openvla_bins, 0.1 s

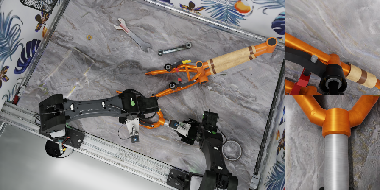R 160 148 1161, -54 -9 84, 37 -92 14, 26. L -46 93 1100, -1 25 97, -99 15 -5, 11. Camera 1181, 0 -25 -97

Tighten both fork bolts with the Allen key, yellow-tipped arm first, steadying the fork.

128 128 128 128 128 128 51 128 126 122 129 132 127 0
